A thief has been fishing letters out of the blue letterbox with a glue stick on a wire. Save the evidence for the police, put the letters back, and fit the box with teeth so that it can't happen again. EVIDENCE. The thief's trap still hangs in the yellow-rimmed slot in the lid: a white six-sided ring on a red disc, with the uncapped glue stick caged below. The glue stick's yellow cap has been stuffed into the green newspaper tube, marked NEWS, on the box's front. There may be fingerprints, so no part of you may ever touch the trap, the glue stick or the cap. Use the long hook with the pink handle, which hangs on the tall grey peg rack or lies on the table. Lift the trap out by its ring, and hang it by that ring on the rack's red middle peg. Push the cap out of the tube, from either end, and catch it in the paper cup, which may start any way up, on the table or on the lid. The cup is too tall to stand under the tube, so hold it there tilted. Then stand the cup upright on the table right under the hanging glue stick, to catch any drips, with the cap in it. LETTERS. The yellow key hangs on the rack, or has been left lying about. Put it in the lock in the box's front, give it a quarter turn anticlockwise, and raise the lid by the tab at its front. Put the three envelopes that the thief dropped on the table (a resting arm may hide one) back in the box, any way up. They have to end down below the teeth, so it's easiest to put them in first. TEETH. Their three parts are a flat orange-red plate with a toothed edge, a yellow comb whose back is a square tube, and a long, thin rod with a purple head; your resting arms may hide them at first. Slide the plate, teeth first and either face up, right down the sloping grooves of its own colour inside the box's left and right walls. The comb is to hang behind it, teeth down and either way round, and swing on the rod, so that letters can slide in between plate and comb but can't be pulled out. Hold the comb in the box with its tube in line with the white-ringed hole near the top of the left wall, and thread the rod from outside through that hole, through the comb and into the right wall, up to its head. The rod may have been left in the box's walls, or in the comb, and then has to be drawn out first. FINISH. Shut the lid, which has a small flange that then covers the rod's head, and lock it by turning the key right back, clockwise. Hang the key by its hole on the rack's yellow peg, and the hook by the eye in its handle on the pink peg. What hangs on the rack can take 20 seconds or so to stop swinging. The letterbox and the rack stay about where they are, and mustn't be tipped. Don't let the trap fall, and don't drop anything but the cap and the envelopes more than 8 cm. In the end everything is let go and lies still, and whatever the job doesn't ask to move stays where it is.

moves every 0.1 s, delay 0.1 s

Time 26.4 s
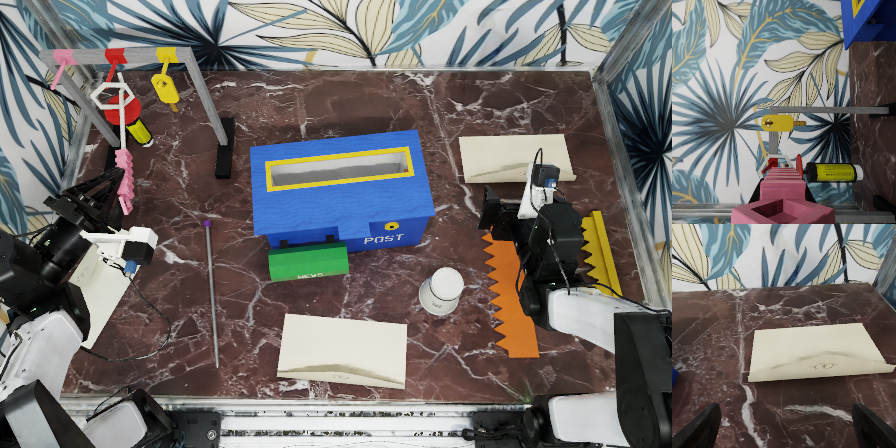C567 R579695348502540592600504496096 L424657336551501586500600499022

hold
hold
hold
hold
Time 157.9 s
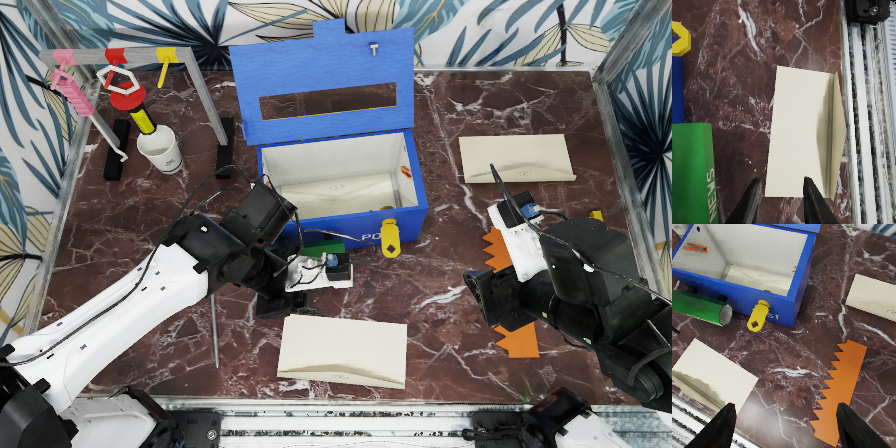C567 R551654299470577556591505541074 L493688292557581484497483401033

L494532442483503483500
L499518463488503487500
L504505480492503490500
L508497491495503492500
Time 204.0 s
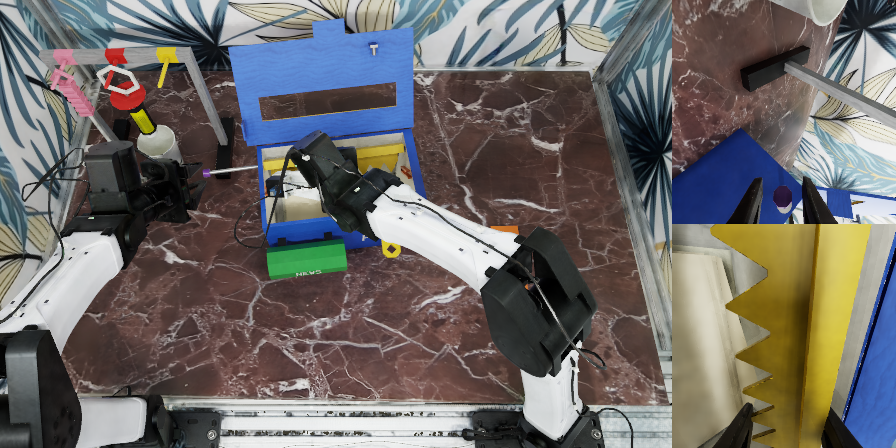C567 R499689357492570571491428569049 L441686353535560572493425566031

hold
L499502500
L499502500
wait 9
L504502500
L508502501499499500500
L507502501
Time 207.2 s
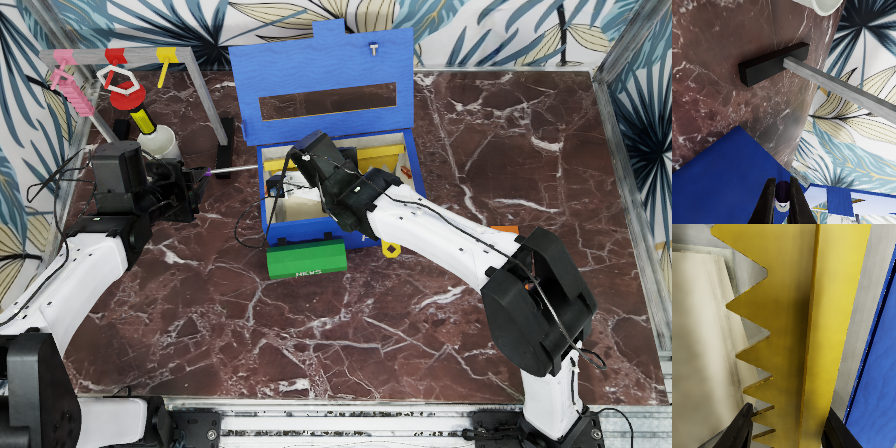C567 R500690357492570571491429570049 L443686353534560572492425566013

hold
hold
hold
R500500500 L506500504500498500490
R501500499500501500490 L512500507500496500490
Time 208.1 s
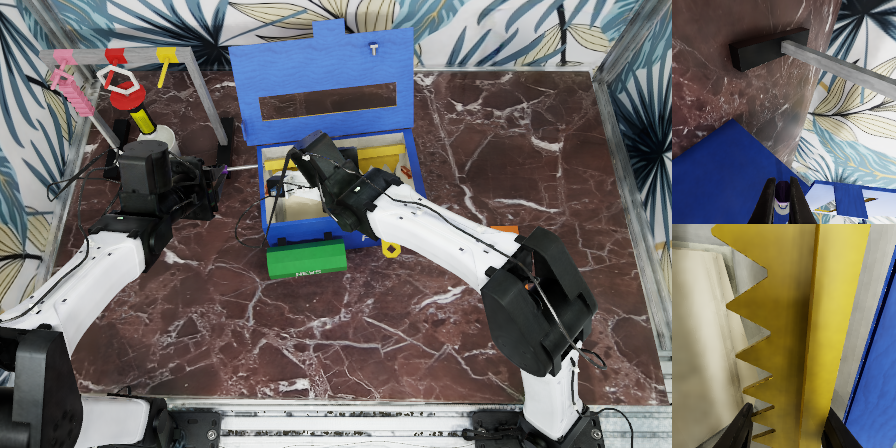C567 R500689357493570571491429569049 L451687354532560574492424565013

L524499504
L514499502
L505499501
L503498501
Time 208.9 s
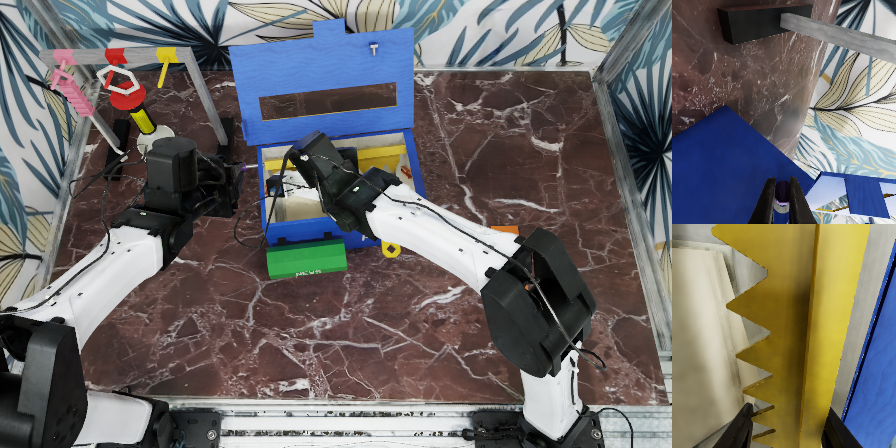C567 R500689357494570571491429570049 L458687355532560573492425565013

R499501501 L502498500
R499501501 L502498501
L502498501
L501498501
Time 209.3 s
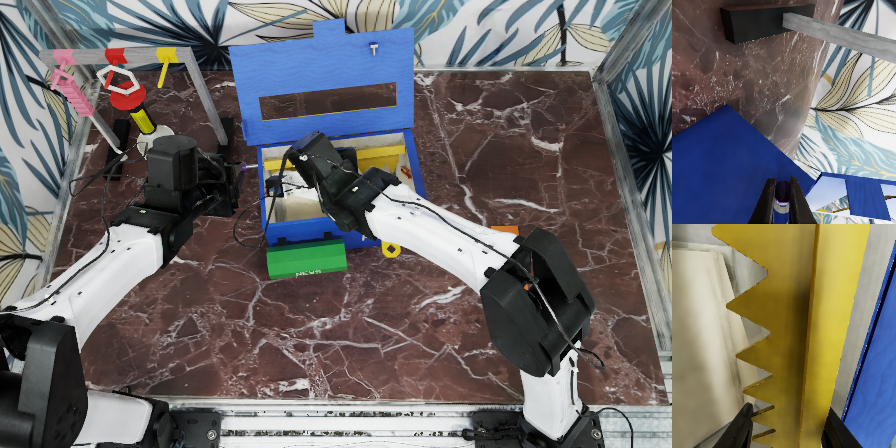C567 R500689357494570571491429570049 L458687355532561573492425566013

L501498501
hold
L501498501
L501499501
L501499501
L501498501
L504498501
L507497500501500499490
L507497500
L510497501
L510497501
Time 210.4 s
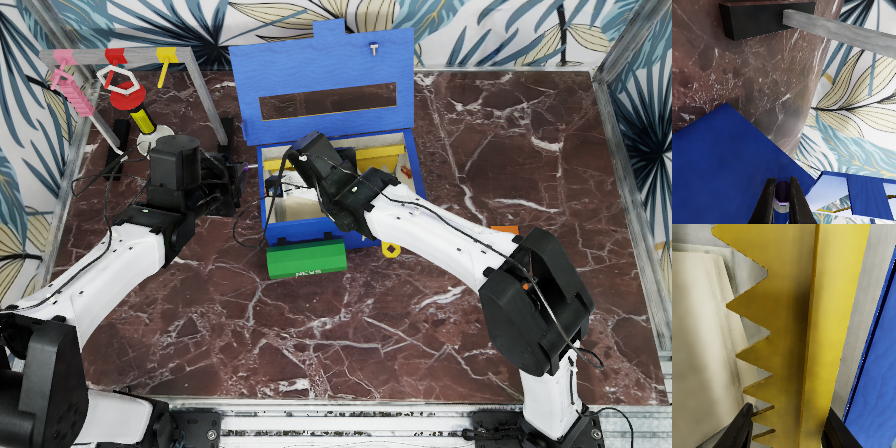C567 R499689357494570571491429569049 L459687355532561573492425566013

L509497501
L509498501
L509498501
L508498501
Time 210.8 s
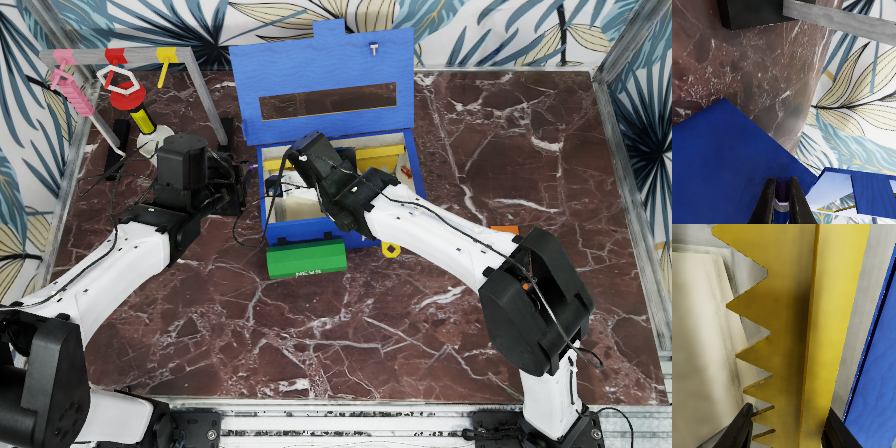C567 R499689357494570571491429569049 L461687356533561573492425566013

L509498501
L509498500500501499490
L510497500
L508497500
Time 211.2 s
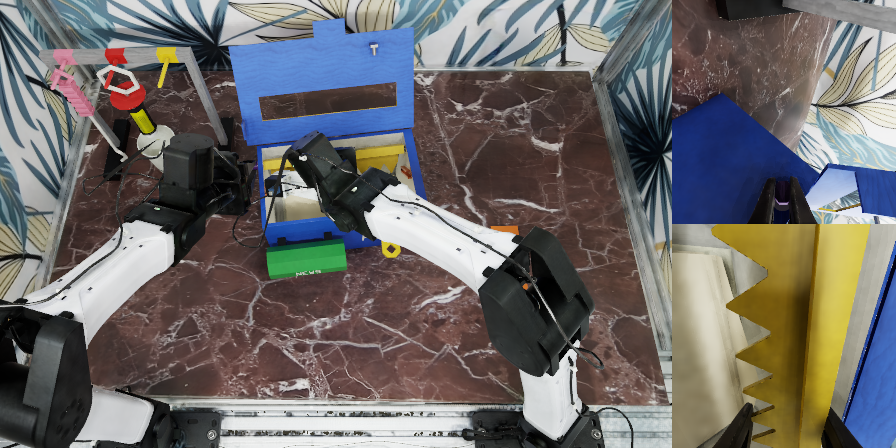C567 R499689357494570571491429569049 L463687356533561572492425566013

L506498500
L506498500
L506497500
L506498500
L506498500
L506498500
L506497500
R501501499500501500520 L506497500
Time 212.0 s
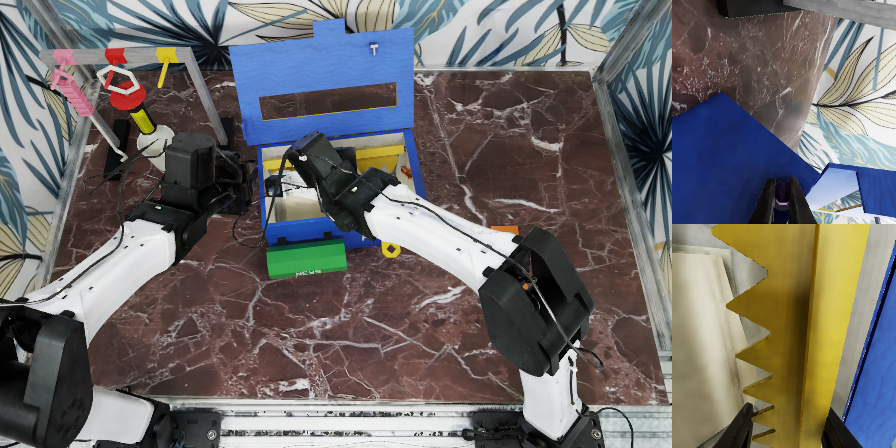C567 R499689357494570571491428569049 L463687356533561572492426566013

R501501499500501500520 L506498500
R501501499500501500518 L506498500
R502502498 L506497500
R503503498 L506498500
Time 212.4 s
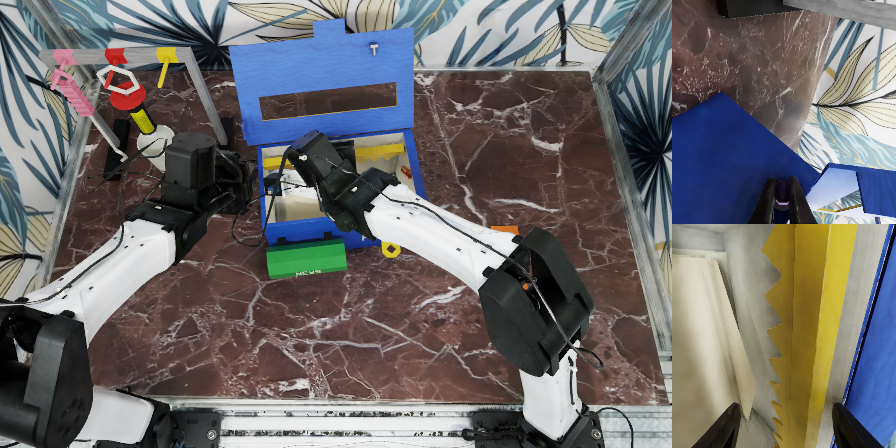C567 R499689357493569572492428569068 L463687356533561572492426566013

R503503498 L506497500
R502503498 L506498500
R502503498 L506498500
R502503498 L506498500
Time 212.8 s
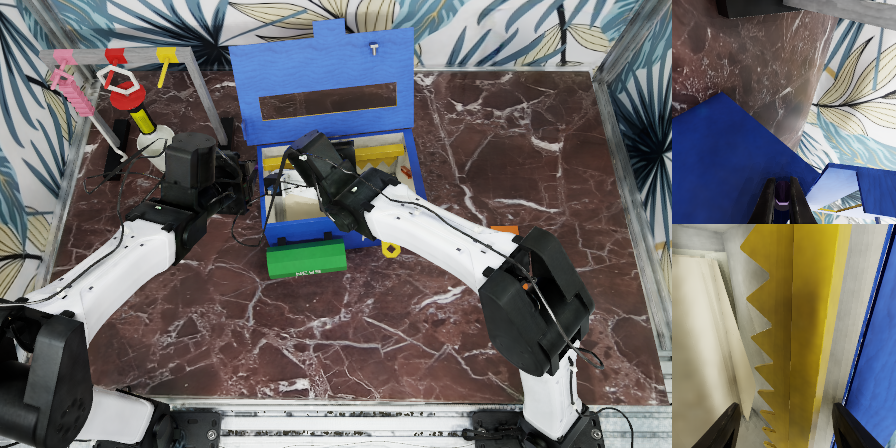C567 R499689357493569572492428569068 L463687356533561572492426566013

R502502498 L506498500
R501502498 L506497500
R501502499 L506498500
L506498500
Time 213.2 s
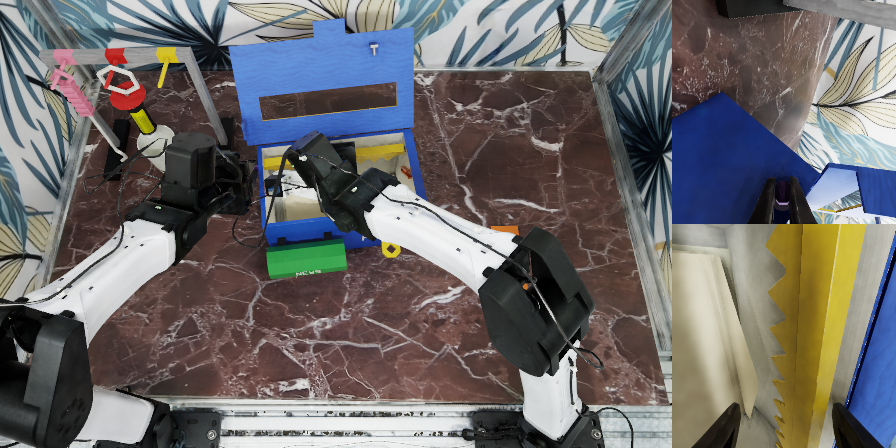C567 R499689357494570572492428569068 L463687356533561572492426566013

L506498500
L506497500
L506498500
L506498500
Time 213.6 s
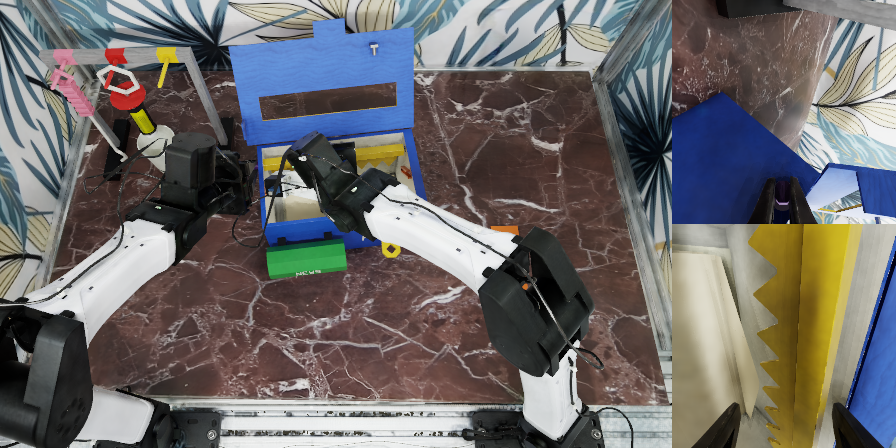C567 R499689357494570571492428569068 L463687356533561572492426566013

L506498500
L506498500
L506498500
L506498500
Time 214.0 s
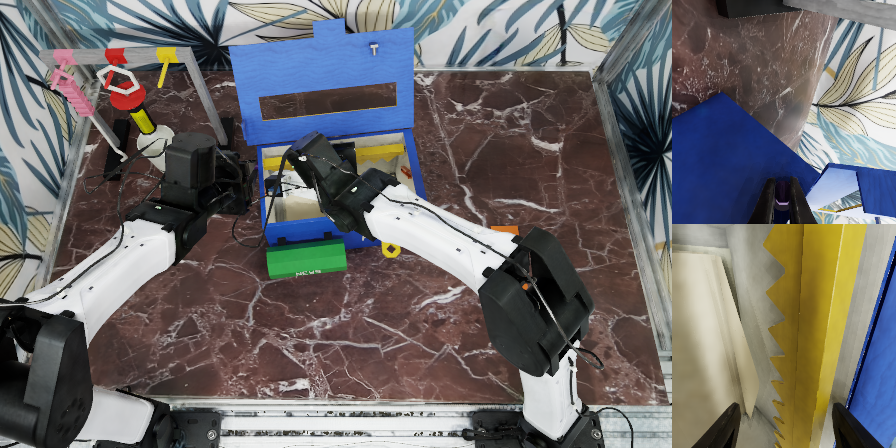C567 R499689357494570571492428569068 L463687356533561572492426566013

L506497500
L506498500
L506498500
L506497500
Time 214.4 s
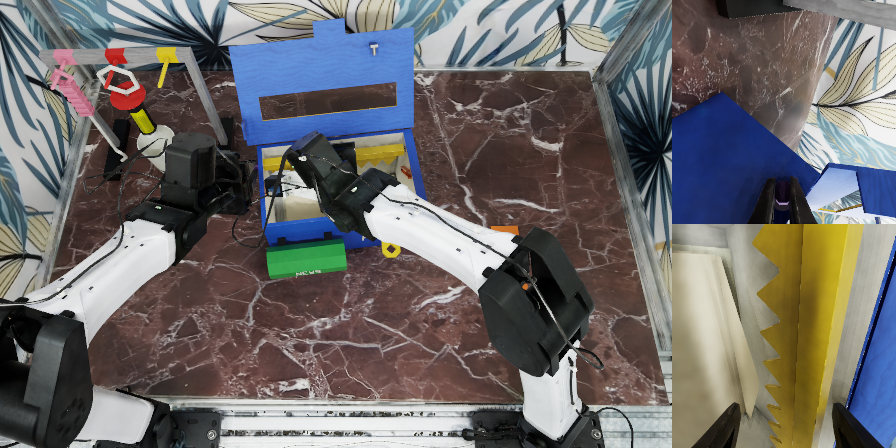C567 R499689357494570571492428569068 L463687356533561572492426566013

L506498500
L506498500
L506498500
L506498500
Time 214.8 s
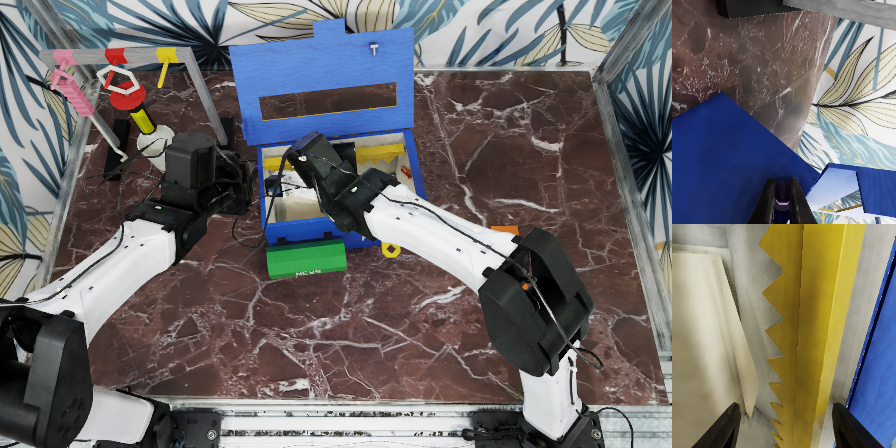C567 R499689357494570571492428569068 L463687356533561572492426566013

L506498500
L506498500
L506497500
L506497500
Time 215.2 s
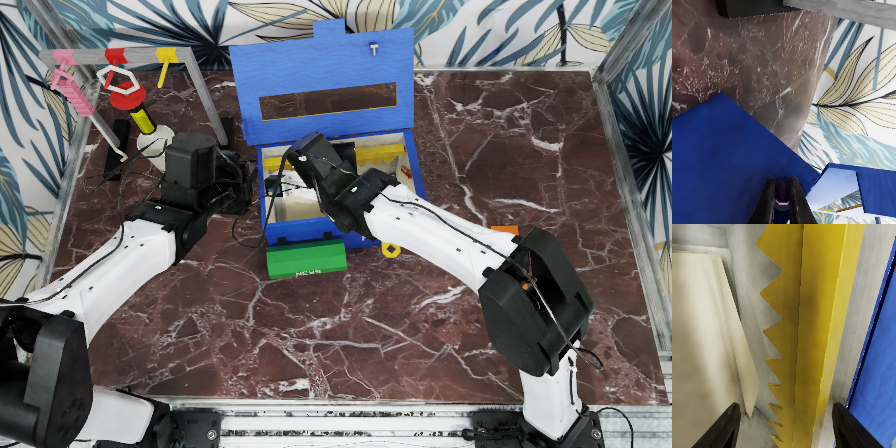C567 R499689357494570571492428569068 L463687356533561572492426566013

L506497500
L506498500
L506498500
L506498500
L506498500
L506498500
L507498499
L507497499
L509497498
L510497497
L510497497
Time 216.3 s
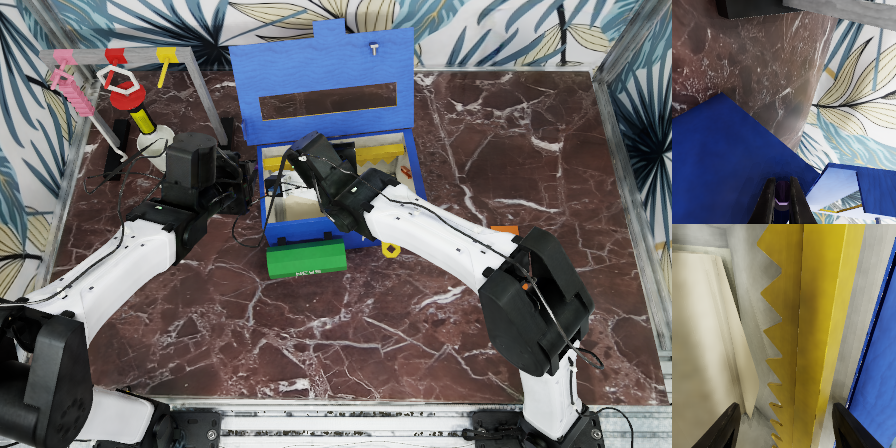C567 R499689357494570571492428569068 L463687356532561572492425566013

L510497497
L510497497501502498490
L510497497501502497490
L510497497501502497490
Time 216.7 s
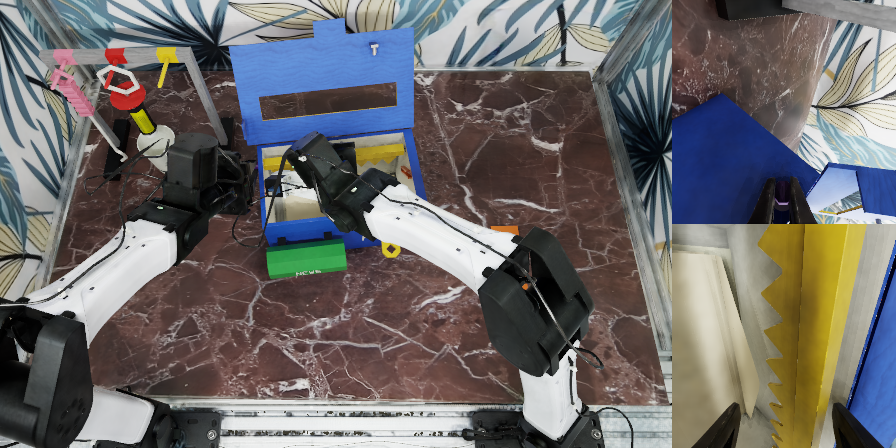C567 R499689357494570571492428569068 L463687356531561573492425566013

L510497497501502497490
L510497497501502497490
L510497497501502497490
R504492492498500498500 L506498498501502497518
R508484485496500496500 L502499500501502497518
R512469474494502496500 L502500498500502498515
R513450466494504499500 L500505496497502499500
R527438456488515506500 L495502483495504499500
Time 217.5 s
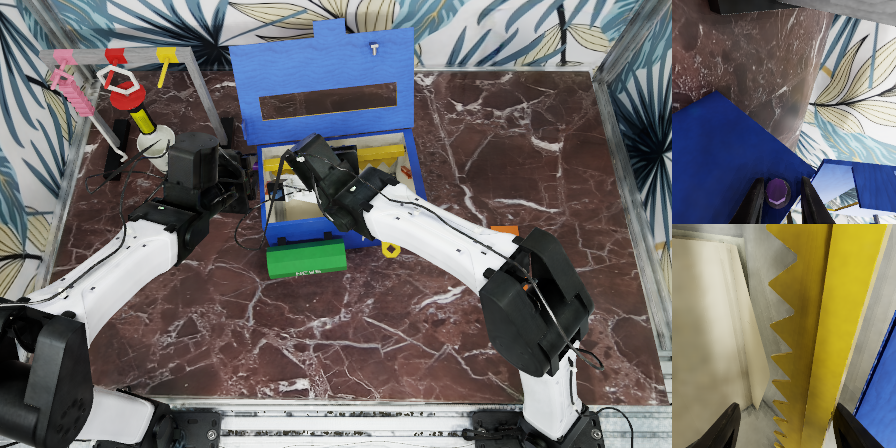C567 R501689354498573569490432572068 L464686357532560574492424565029

R541432449482525512500 L490499470493505499500
R552447446479533518524 L488488452490512499500
R560466448478539522524 L487478437488518499500
R567495446477540521513 L500474444487529498500
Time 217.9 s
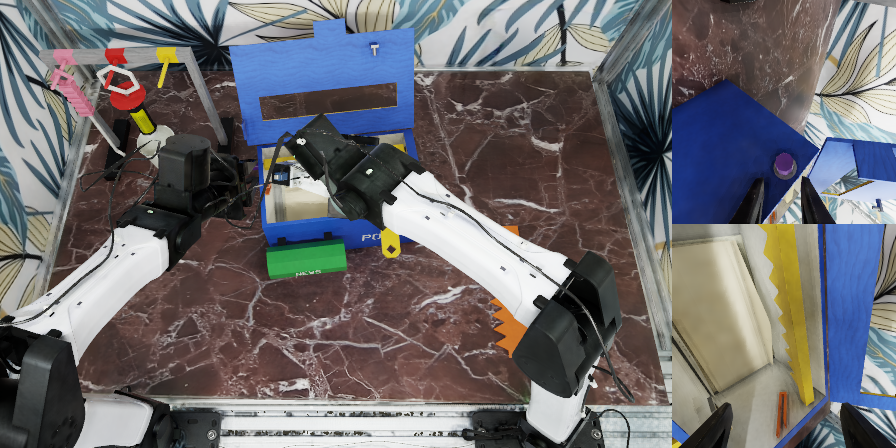C567 R509672343502581559514442580085 L464682351539561569497426567029

R571512448477541520500 L517477453484540497500
R570523446478540519500 L534483465487546496514
R564524448481539519500 L539490468490549496514
R561524450484539519500 L542503459494548498508
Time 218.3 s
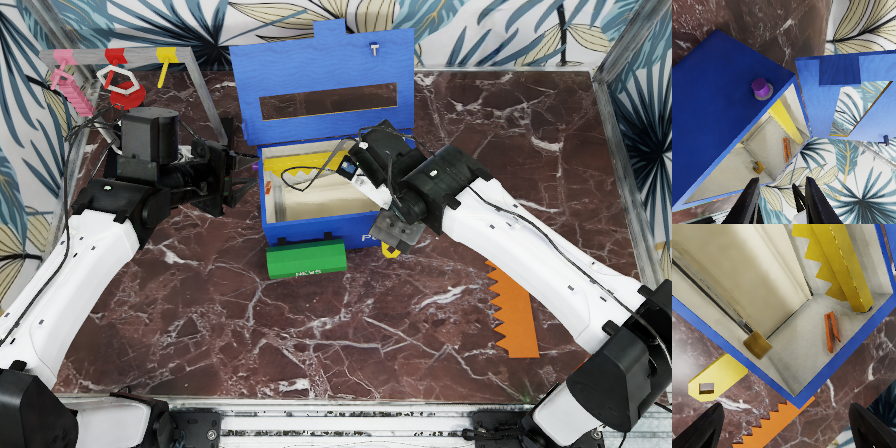C567 R531678329508592537555464576092 L470669344562562548520428567039

R558525453485539518500 L544505455500548499500
R556527455486539517500 L544505441507547501500
R554529457488538516500 L544504433512546501500
R553530458489538514500 L537505427513546503500
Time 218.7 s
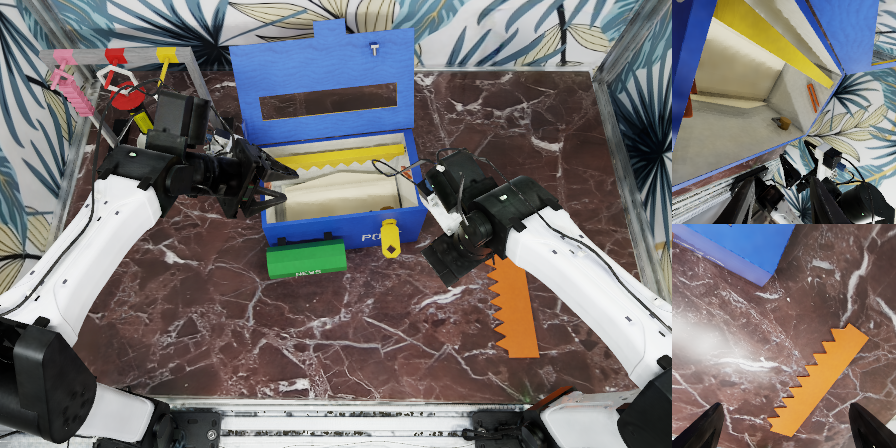C567 R554690314508598517585484550092 L485669335577561517549426546043

R552530458490537513500 L531506425512545505500
R546526463492534510500 L524506427510546507500
R541524465493529508500 L521504432508546507500
R522511479497518505500 L520504439508546508500
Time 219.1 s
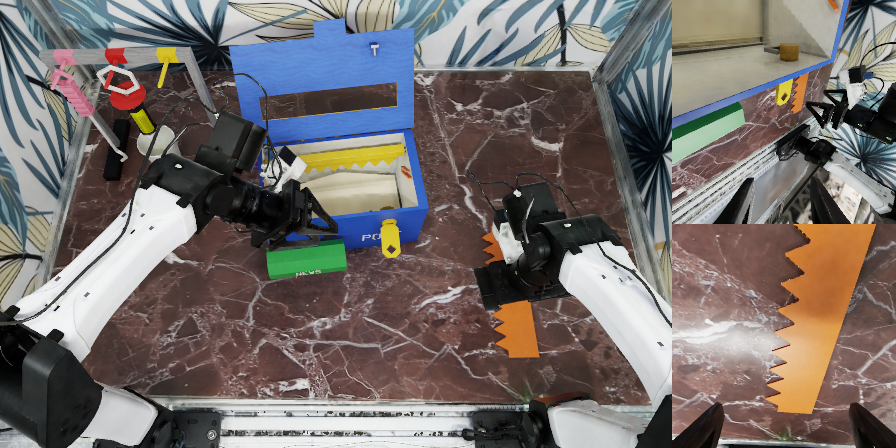C567 R574702301504600501599495512092 L499669315576564490565424505043

R507502490500508504500 L518509441506545509500
R497495499502502503500 L516509448504538509500
R496494499502500503500 L513507458503530508500
R496494497501500503500 L501506473500518507500
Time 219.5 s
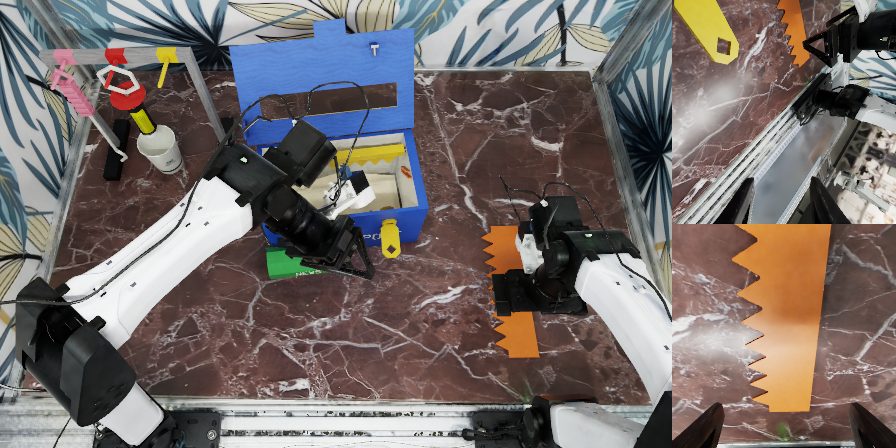C567 R579705298503600499600497500092 L512669300564569465560427466043

R497494496 L491505484498508507500
R498494496 L484506490497502507500
R499496496 L484505493496500507500
R499498496 L485504494496499506500
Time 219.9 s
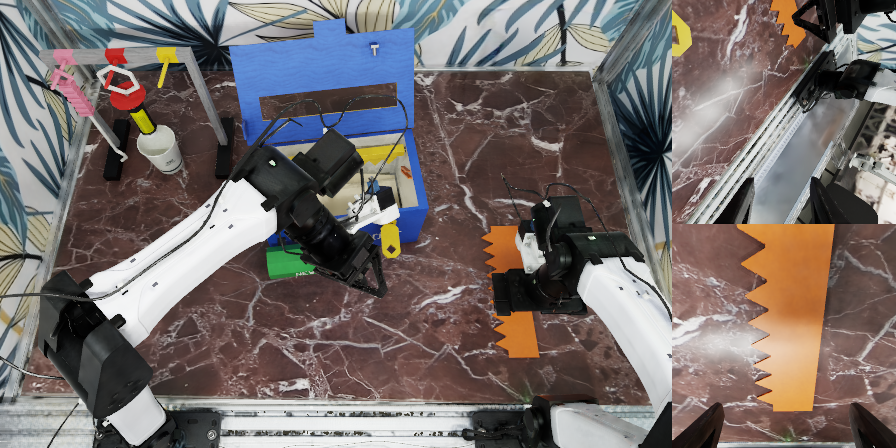C567 R578704298500600501600500500092 L514670295558571460556429457043

R499499498 L486504494496499506500
L488503496496498505500
L490503497497499504500
L493502498498499502500
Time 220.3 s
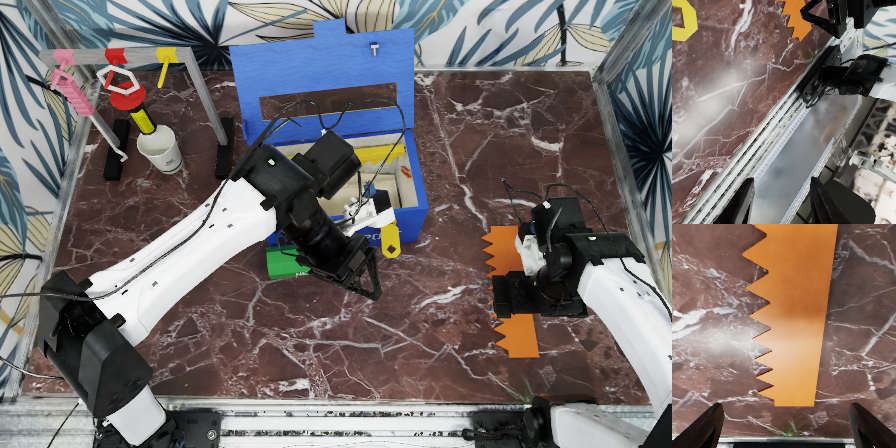C567 R578704297500600499600500500092 L512670294556572458558430458043

R501499502 L496501498
R501499502 L498500498
R500499502
L500498500
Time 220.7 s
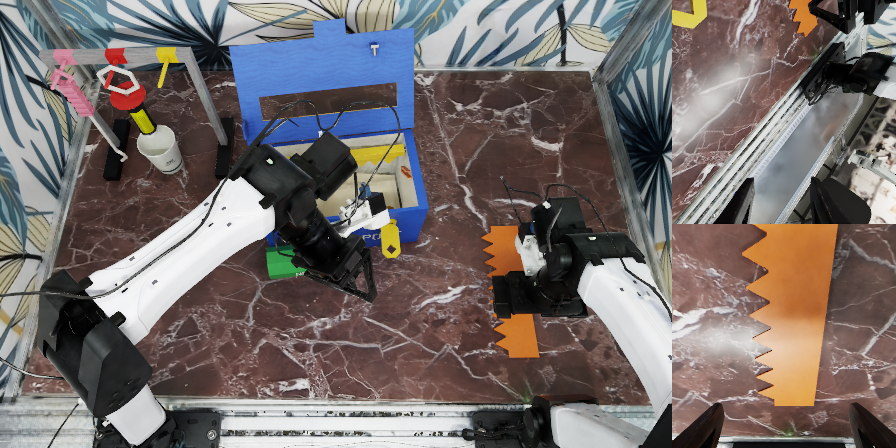C567 R578704297500600499600500500092 L511671294554572457560431460043

L501498500
L501497500
L501497500
L501497500
L501498500
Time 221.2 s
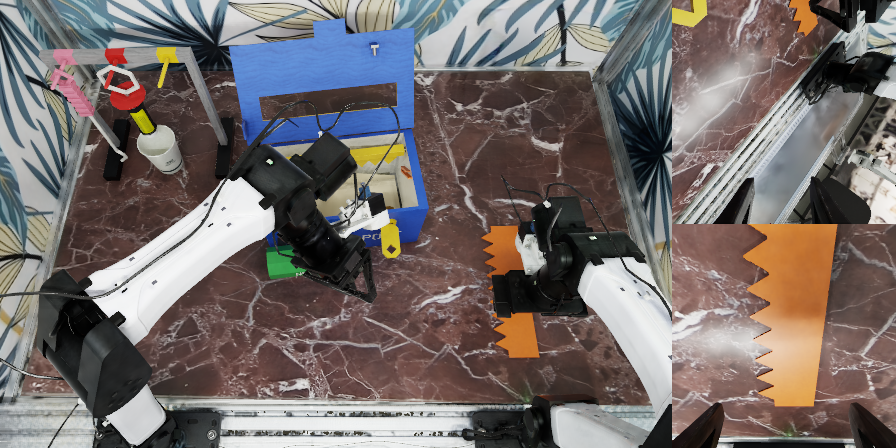C567 R578703297500600500600500500092 L511671294554572457560431460043

hold
hold
hold
R501513507503500500500
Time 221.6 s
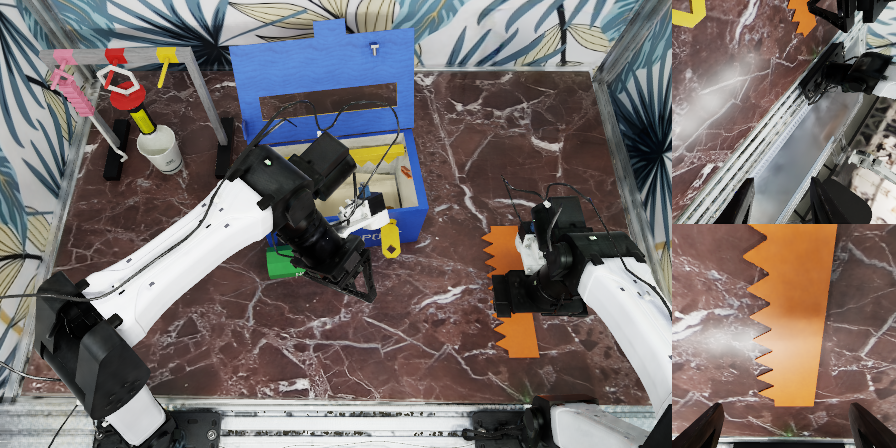C567 R578703297500600500600500500092 L511671294555572457560431459043

R500526513506500500500
R500538510504500500500
R500545503
R501539497499500499500
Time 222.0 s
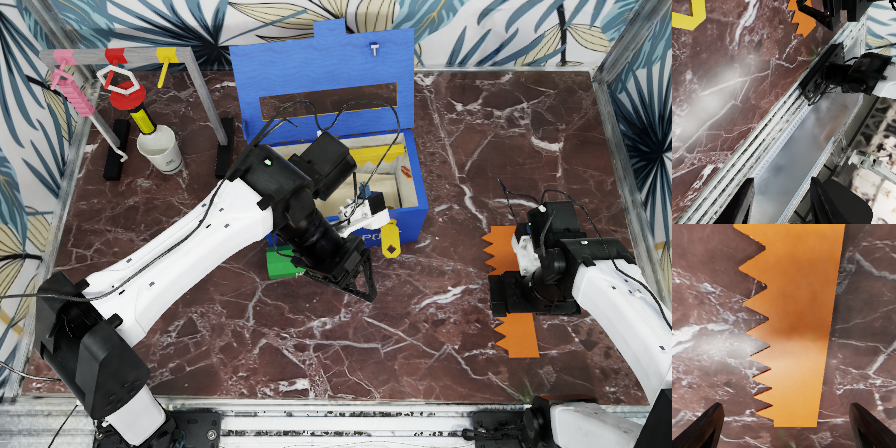C567 R578710299500600502600500500092 L511671294555572458559431459043

R501532494498500499500
R501520496
R501512497
R500508497
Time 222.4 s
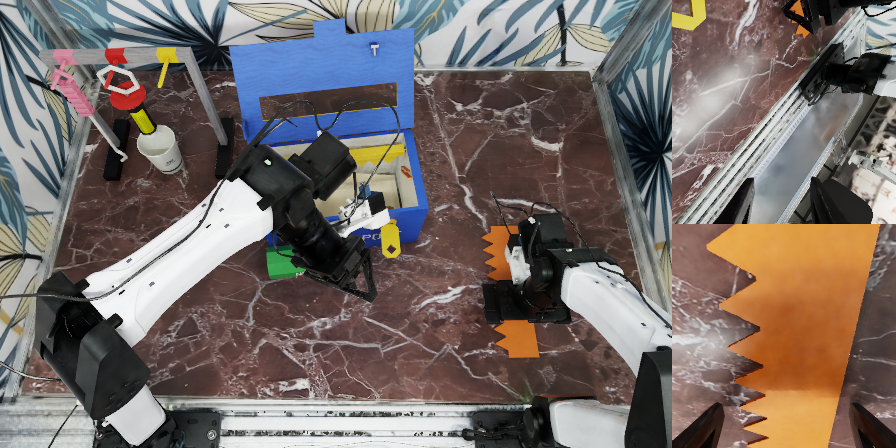C567 R578718298500600500600500500092 L511671294555572458560431459043

R500507495
R500507494
R501507493
R501506493
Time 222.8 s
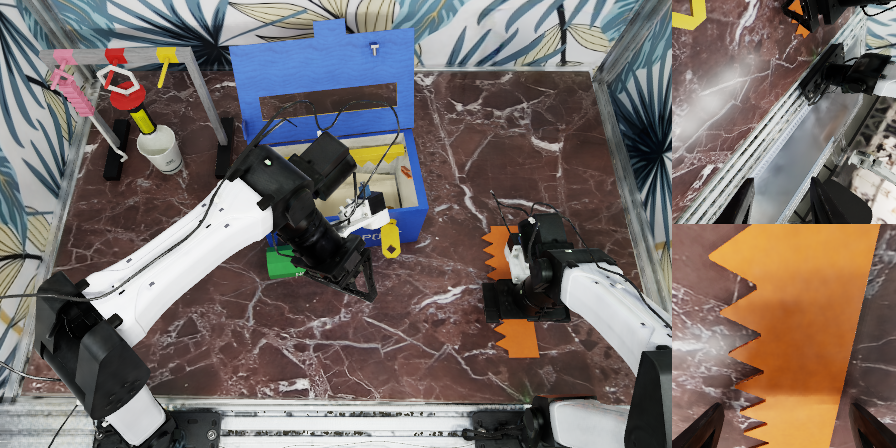C567 R578718298500600501600500500092 L511671294555572458560431459043

R500504496
R500502498499500500460
R500502499499500500460
R500502498499500500460
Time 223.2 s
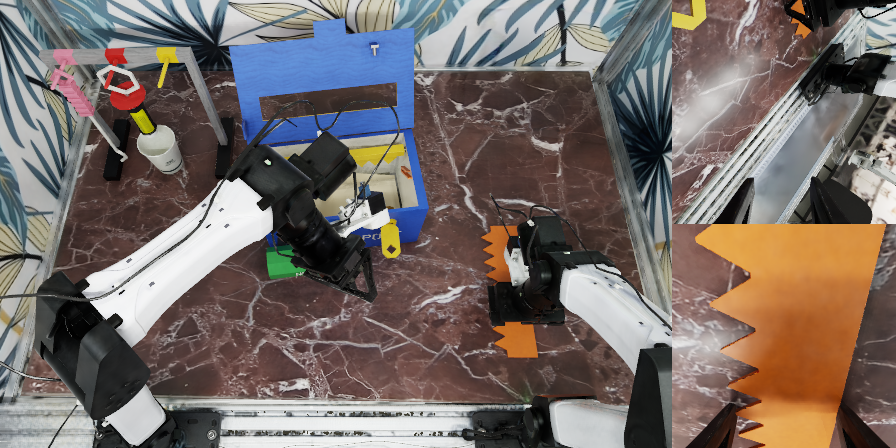C567 R578719297500600500600500500072 L511671294555572458560431459043

R501502498499500500460
R501502498499500500460
R500502498499500500460
R500502498
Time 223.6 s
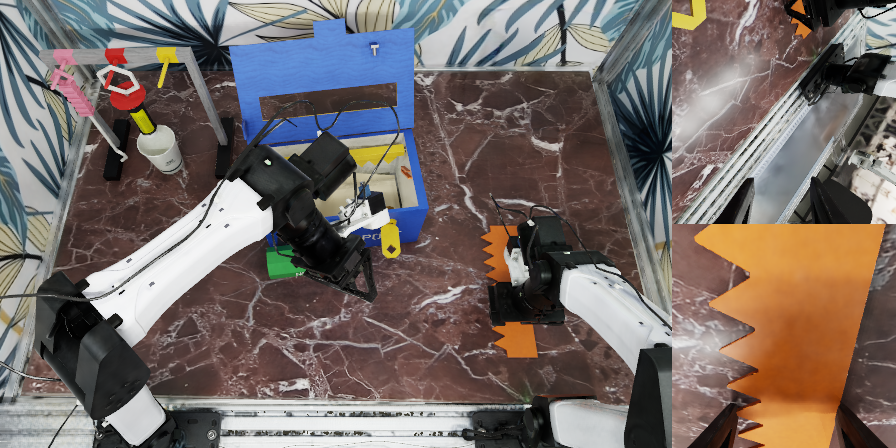C567 R578719297500600500600500500071 L511671294555572458560431459043

R500502498
R500502495498500500490
R500502493497500500490
R501492489495500500490
R501483485493500500490
R500467493497500500490
R499454501501500500490
R499461507504500500490
R500475504
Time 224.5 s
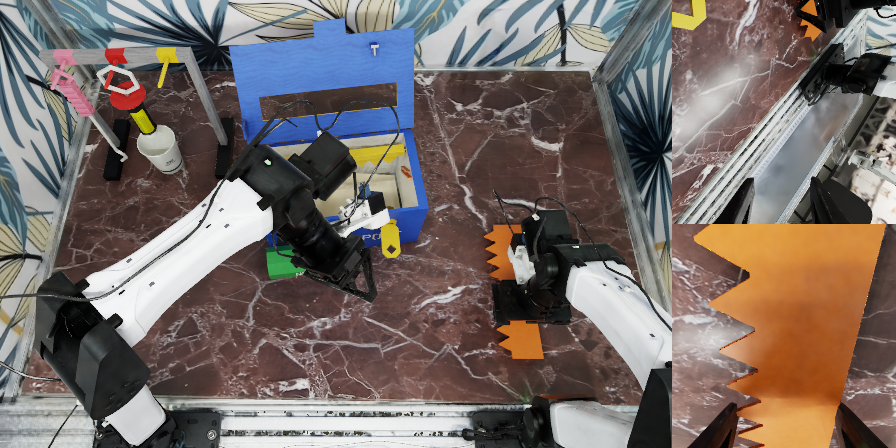C567 R578711297500600499600500500071 L511671294555572458560431459043

R501490496
R501494495
R500493499
R500493500
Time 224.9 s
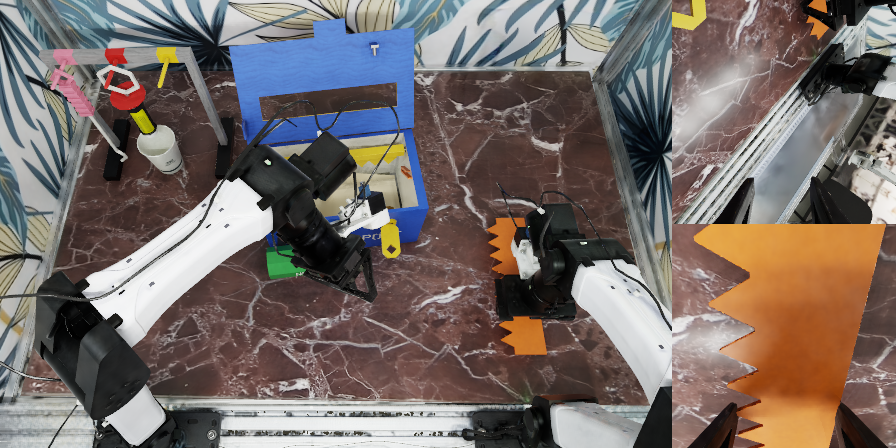C567 R578709297500600499600500500071 L511671294555572458560431459043

R500494502
R500494504
R500495504
R500497503
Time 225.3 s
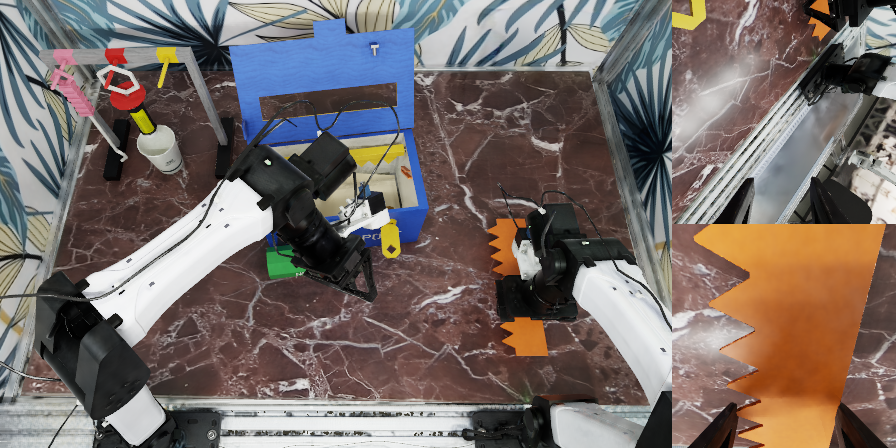C567 R578707296500600499600500500071 L511671294555572458560431459043

hold
hold
hold
R495492492502484500490
R490483483505468500490
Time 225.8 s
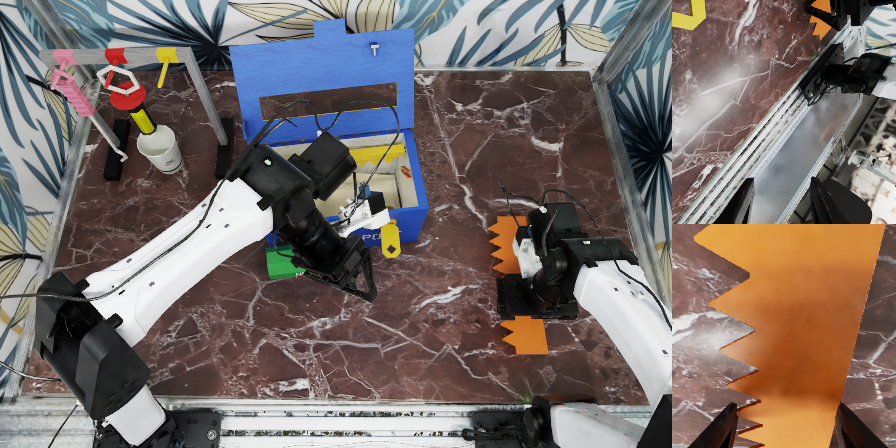C567 R578707297500600500600500501071 L511671294555572458560431460043

R485476480509457499490
R482477477510452499490
R481483480509452497490
R479487485508452497490
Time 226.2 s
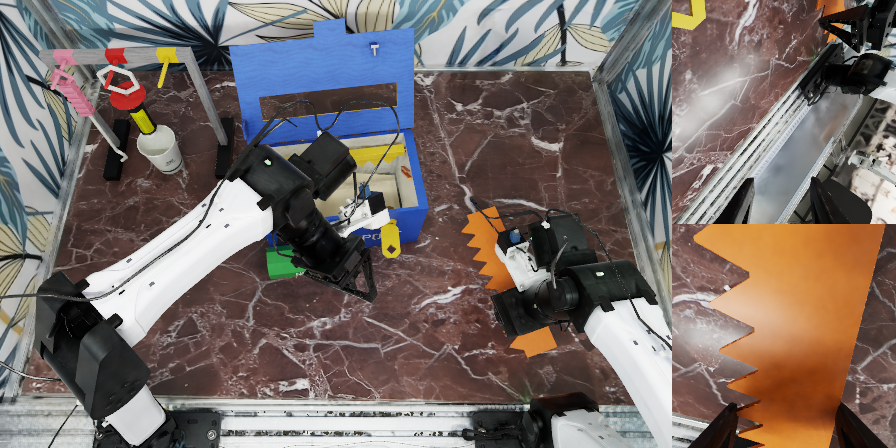C567 R572696294497599515593497538071 L511671294555572458560431460043

R476491495510452496490
R474492504511452495490
R470496514514452494490
R466497523517453493490
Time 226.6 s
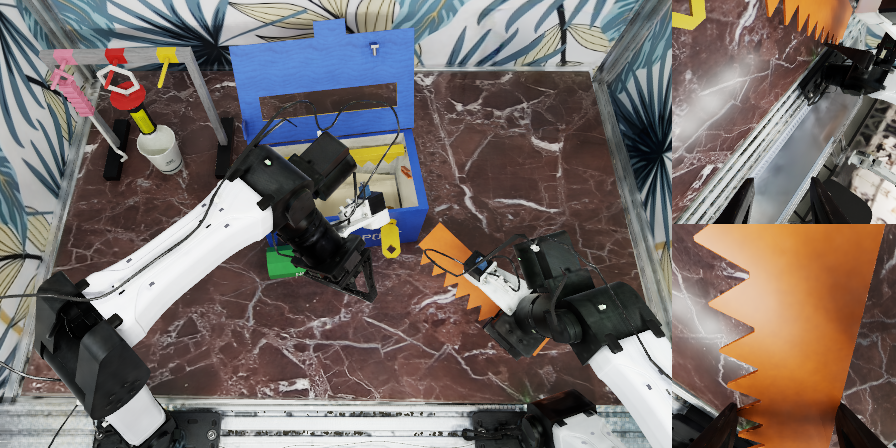C567 R565692291492597523565487575071 L511671294555572458560431460043

R461500529519453493490
R458503530520453493490
R458505527521454494490
R458505522522454495490
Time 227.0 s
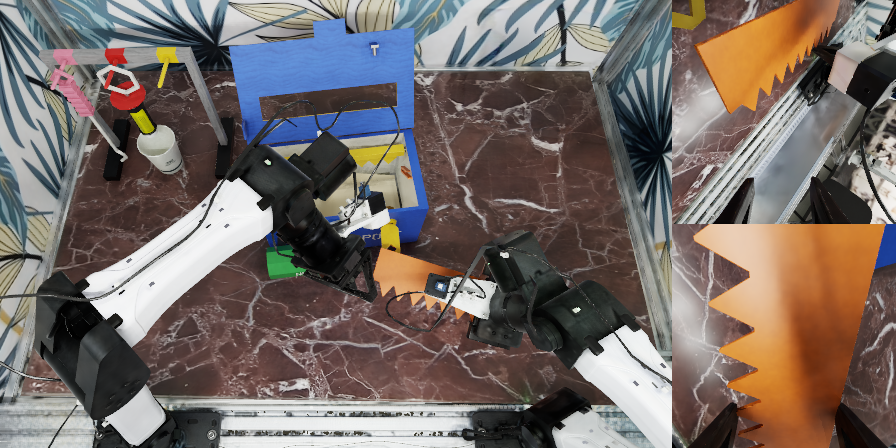C567 R554691296485593533523471593071 L511671294555572458560431460043

R457502515523454497490
R456498511524454498490
R456492506524454501490
R455487501525454504490
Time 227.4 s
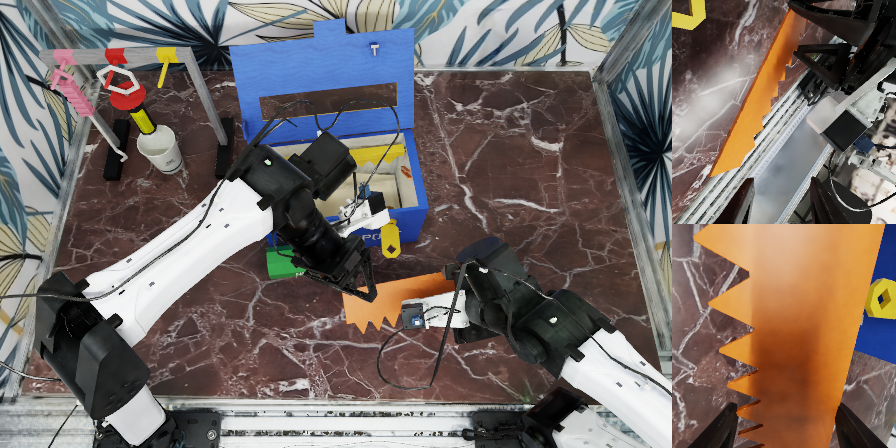C567 R544692299474587541481454586071 L511671294555572458560431460043

R455481496525454507490
R455478492525455508490
R462481491521462508490
R469485491517470507490
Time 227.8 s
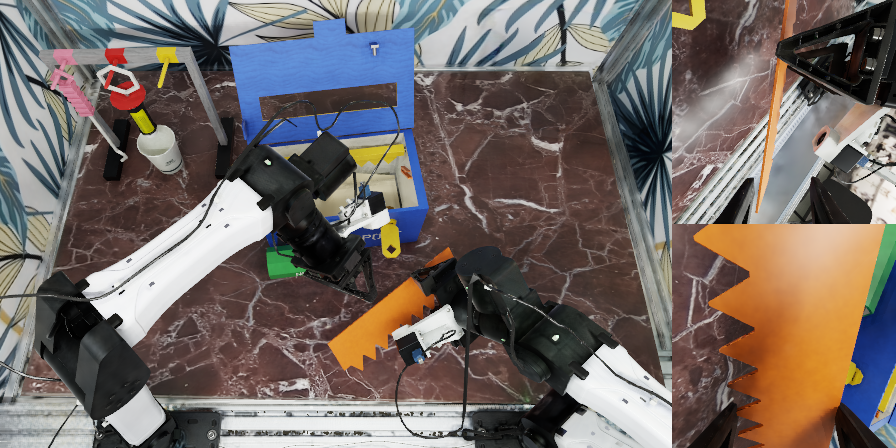C567 R534688298453577544452436560071 L511671294555572458560431460043

R478492493511480505490
R484496495507487504490
R488499498504491504490
R491500498503494503490
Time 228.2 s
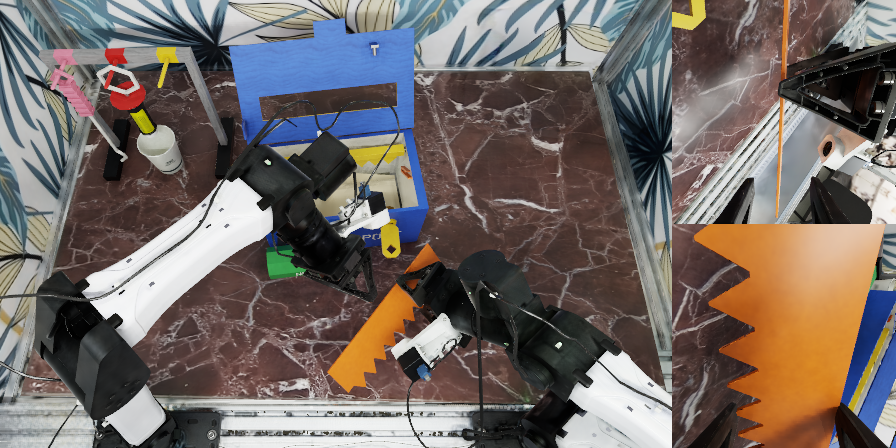C567 R529685296444572542444430545071 L511671294555572458560431460043

R492501499502495503490
R493501499502496503490
R493500499501496503490
R495499500501498502490
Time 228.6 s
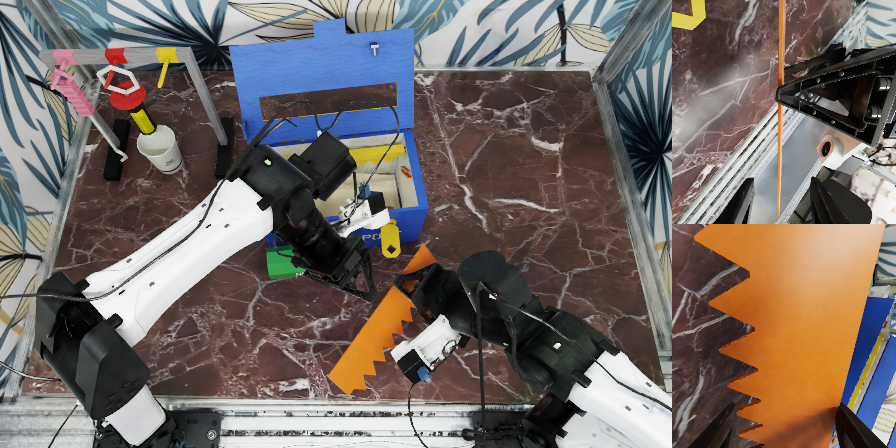C567 R528685296442570541444429542071 L511671294555572458560431460043

R496499500
R499501500
hold
R501502500
